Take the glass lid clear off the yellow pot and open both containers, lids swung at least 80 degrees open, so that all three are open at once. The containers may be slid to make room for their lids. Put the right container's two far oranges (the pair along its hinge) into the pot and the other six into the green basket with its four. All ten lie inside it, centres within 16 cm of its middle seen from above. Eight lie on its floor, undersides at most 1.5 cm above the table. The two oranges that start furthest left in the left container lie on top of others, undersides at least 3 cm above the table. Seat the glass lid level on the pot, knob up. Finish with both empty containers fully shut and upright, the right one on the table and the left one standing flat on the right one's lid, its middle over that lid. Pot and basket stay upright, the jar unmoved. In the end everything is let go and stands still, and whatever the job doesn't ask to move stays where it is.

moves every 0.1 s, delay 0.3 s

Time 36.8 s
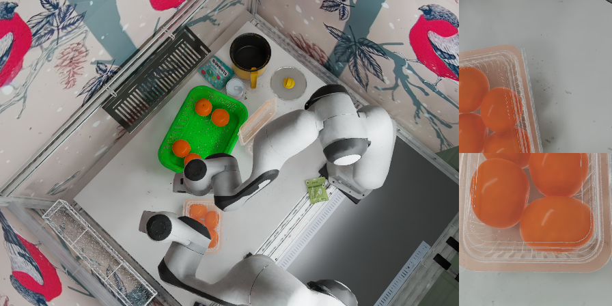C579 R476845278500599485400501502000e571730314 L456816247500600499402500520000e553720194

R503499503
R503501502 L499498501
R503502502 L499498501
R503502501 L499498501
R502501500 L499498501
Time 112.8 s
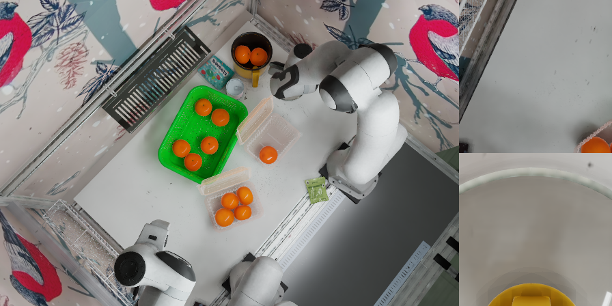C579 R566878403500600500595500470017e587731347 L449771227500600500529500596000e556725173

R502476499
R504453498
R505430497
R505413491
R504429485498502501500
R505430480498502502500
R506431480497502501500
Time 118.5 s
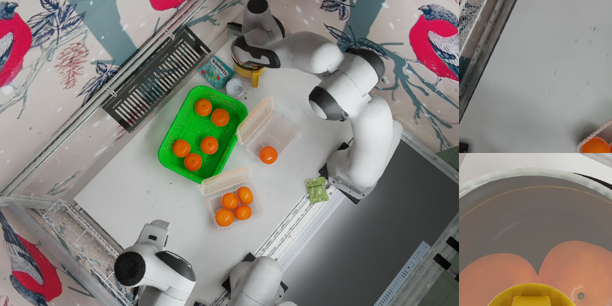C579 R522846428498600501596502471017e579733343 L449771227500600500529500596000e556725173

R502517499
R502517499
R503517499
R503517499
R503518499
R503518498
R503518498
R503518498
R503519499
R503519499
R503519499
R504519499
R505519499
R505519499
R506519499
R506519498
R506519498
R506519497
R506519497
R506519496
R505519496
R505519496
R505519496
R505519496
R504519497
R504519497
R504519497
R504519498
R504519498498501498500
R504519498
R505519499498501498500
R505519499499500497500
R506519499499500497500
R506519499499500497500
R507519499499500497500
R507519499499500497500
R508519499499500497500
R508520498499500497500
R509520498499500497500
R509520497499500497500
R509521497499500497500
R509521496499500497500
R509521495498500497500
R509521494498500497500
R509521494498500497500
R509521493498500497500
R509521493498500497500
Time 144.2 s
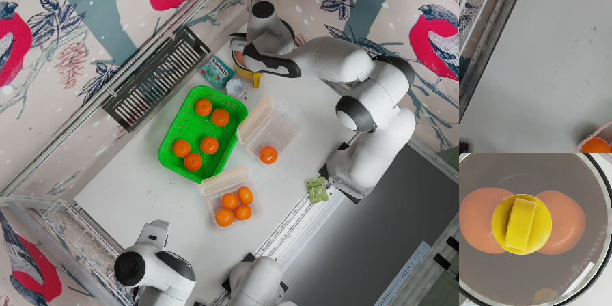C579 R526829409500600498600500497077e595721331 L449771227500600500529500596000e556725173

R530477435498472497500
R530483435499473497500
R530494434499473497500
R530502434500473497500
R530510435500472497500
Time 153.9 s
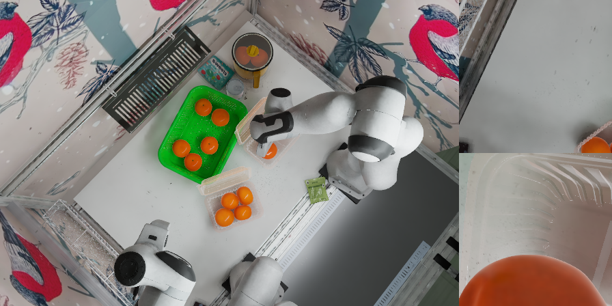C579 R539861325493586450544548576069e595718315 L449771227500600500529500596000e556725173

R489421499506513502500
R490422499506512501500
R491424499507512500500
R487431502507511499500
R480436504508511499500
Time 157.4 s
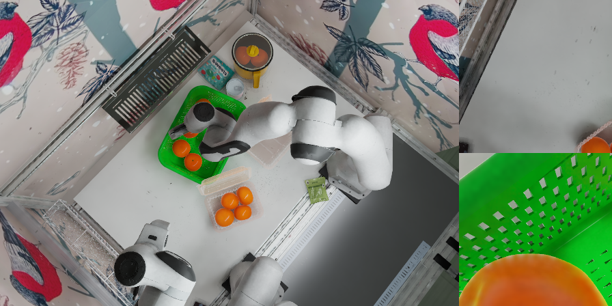C579 R460864346474596506584519550069e558743317 L449771227500600500529500596000e556725173

R493516496
R493513496
R494512496
R495511497
R497509498
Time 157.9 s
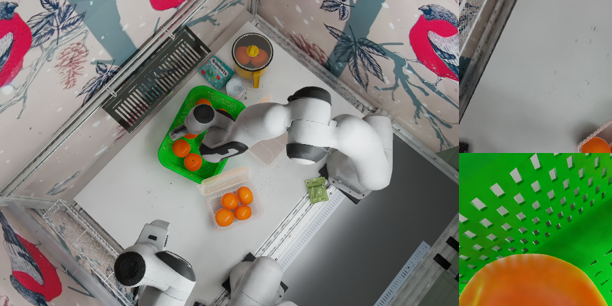C579 R460869346474596506585519550069e556747318 L449771227500600500529500596000e556725173

R498506499
R499502500
hold
hold
hold
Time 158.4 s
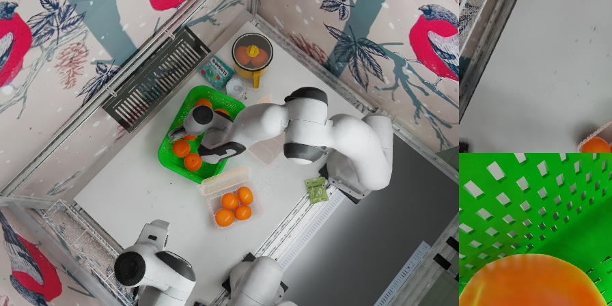C579 R459872345474596505585520548069e554749318 L449771227500600500529500596000e556725173

R500499500500500500514
R500499500500500500509
R500500500500500500507
hold
hold
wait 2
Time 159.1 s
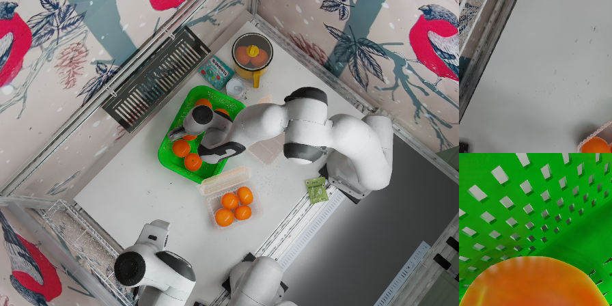C579 R459872345474596506585520548076e555748318 L449771227500600500529500596000e556725173

hold
R503485499
R505470499
R507456498
R511445498
R529445502499496495500
R547449506499493491500
R568459513498488487500
R583466519497485484500
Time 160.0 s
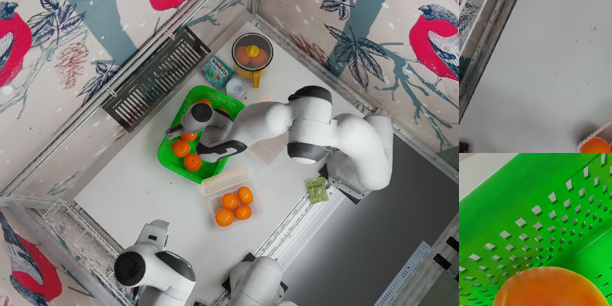C579 R456863345471596505585523547076e558744318 L449771227500600500529500596000e556725173

R591470523497482483500
R594471523496481483500
R593471520496481483500
R592471518495481483500
R588472515495481483500
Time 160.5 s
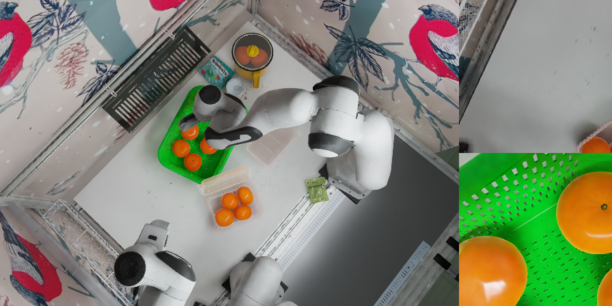C579 R475851352485599498581513557076e571731321 L449771227500600500529500596000e556725173

R586473514496481484500
R571479506497485488500
R557484498499490493500
R544488489500493496500
R538490483501495497500
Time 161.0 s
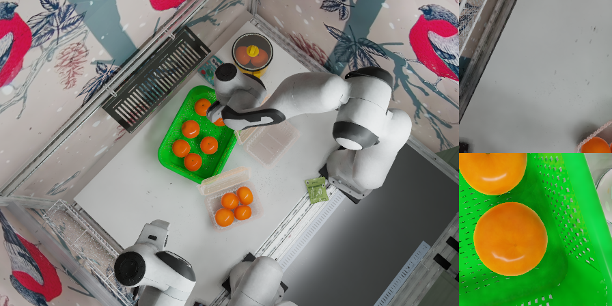C579 R502842361505599490570503571076e586722323 L449771227500600500529500596000e556725173

R535489481501495498500
R533487480501496498500
R532486480502496499500
R532486479502497499500
R533488479502497499500
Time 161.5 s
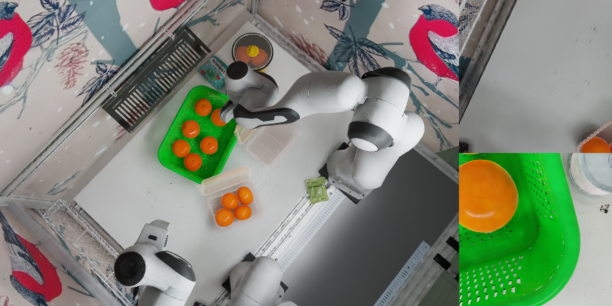C579 R513839359509599490567502574076e595718321 L449771227500600500529500596000e556725173

R533490478503498499500
R533492478503498500500
R533493478503499500500
R532494478503499500500
R532496478503499500500
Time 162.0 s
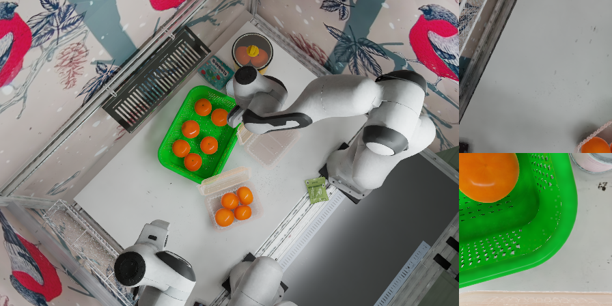C579 R520836353509599490566502575076e604716318 L449771227500600500529500596000e556725173

R532498478503498500500
R532501478503498500500
R533503478503498500500
R533504478503499500500
R535506476503499500500
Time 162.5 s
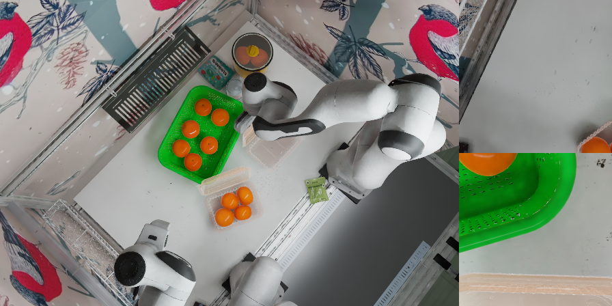C579 R526835348507599491566502575076e611714315 L449771227500600500529500596000e556725173

R536508474503499501500
R539512472504498501500
R541515470504498501500
R542520470503498501500
R541522470503498501500
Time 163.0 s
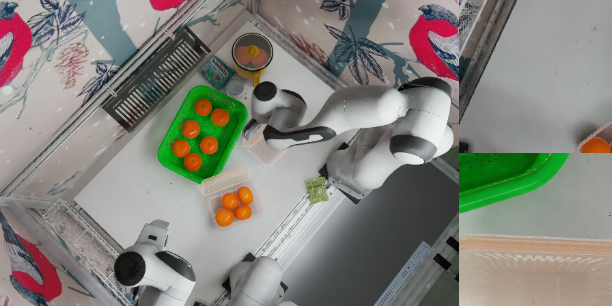C579 R533837342507599492566502575076e617713312 L449771227500600500529500596000e556725173

R535519475
R530514478
R517496473
R506480467502500500500
R495462455
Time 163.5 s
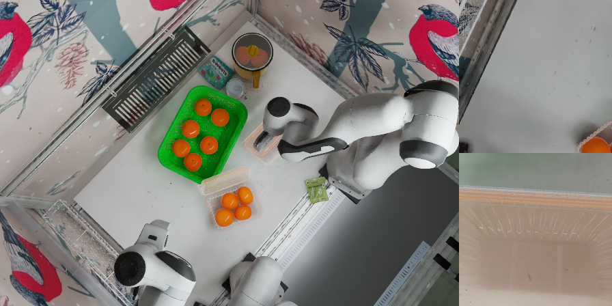C579 R544845334506600494565501576076e622713310 L449771227500600500529500596000e556725173

R489449446502501500500
R485444441
R484445440502501499500
R483458438
R482471437502501498500
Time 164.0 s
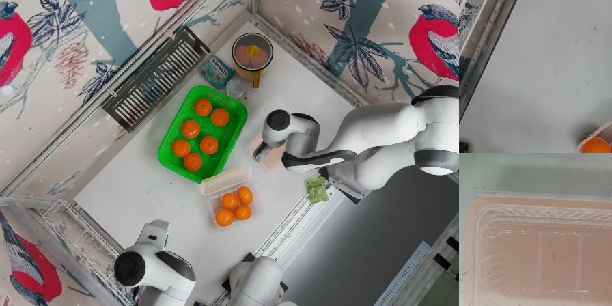C579 R541838322505600496566499575076e629714307 L449771227500600500529500596000e556725173

R479487434502501497500
R477499432502502496500
R473509431501502495500
R470516430501502494500
R467520430501502495500
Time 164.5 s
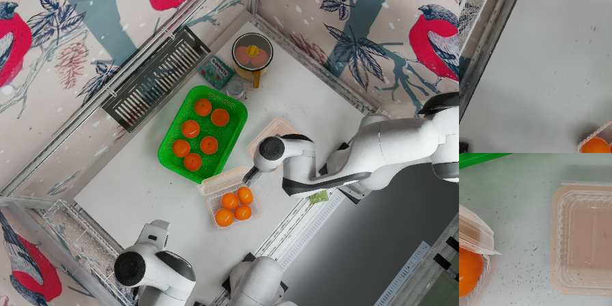C579 R531822298502600499567499574076e634715303 L449771227500600500529500596000e556725173

R465523431501502495500
R464523432502501496500
R463523434503501496500
R473518455503500497500
R484513476502500498500
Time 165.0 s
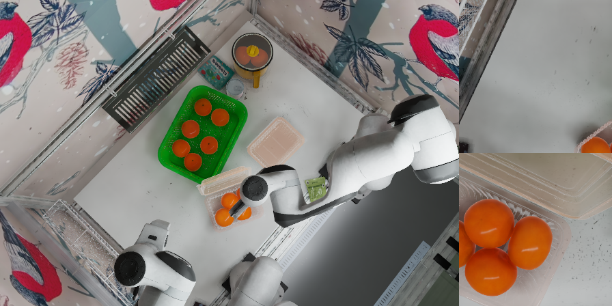C579 R519826269504600500569497572076e615714301 L449771227500600500529500596000e556725173

R493509495502499498500
R499504505503499499500
R502501508504499500500
R503500508504499500500
R503500507504500500500
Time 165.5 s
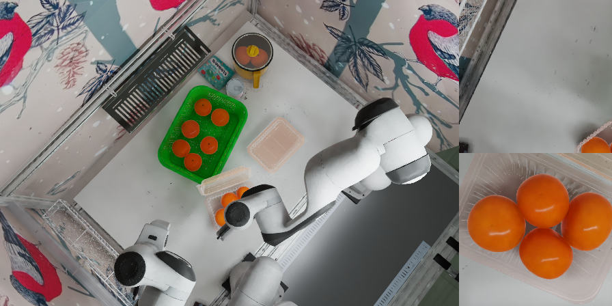C579 R512830255507600499570496571076e600717301 L449771227500600500529500596000e556725173

R504500506
R504500504
R504500502
R504500501
R503499500
